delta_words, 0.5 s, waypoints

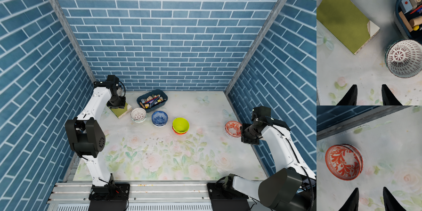R 489 639 296, 24 95 22, -18 26 -95, 38. L -240 618 492, 0 96 29, 100 0 -1, 38. Camera 796, 1 77 63, 100 -1 0

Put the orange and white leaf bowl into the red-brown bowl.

R left 6 down 2 near 5 tipnear 1 ccw 1 tipleft 1 open 1 L right 1 down 1 tipright 1 open 1
